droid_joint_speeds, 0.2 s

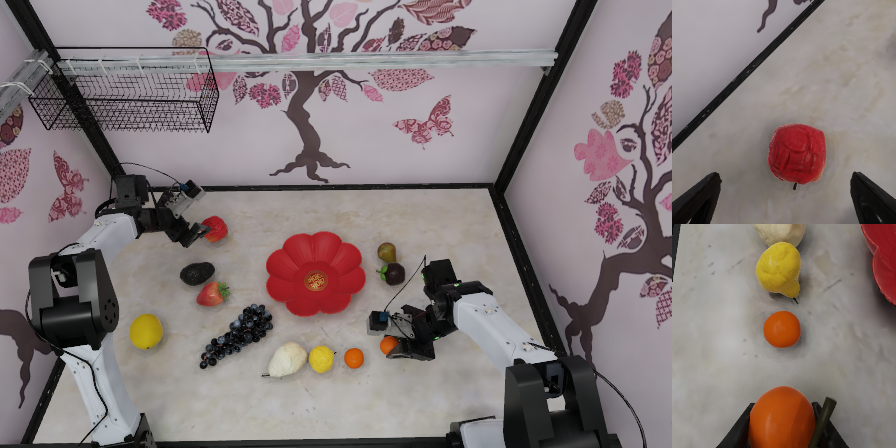R joints 8 78 44 -50 -35 -80, 207 -179 78, 0 57 -82, 100 0 0, 40. L joints 9 121 92 -21 33 50, 544 296 116, 62 -45 -65, -72 -66 -23, 93. Camera -124 -58 889, 64 -1 -77, -2 -100 0

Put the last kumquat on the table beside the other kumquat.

[0.00, 0.00, 0.00, 0.00, 0.00, 0.01, 0.84, 0.00, 0.01, 0.02, -0.02, 0.01, 0.01, 0.00]
